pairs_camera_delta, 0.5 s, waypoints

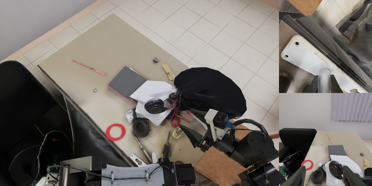R 151 81 567, -77 -51 38, 63 -69 36, 62. L 67 340 745, -4 43 90, -100 3 -6, 20. Camera 847, 2 -44 -90

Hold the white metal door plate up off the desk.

R: position x=+0 y=+0 z=+0 rotation rx=+0.0 ry=-0.1 rz=+0.1 grip=+1 | L: position x=+1 y=-6 z=-10 rotation rx=+0.6 ry=+0.8 rz=-0.4 grip=+34
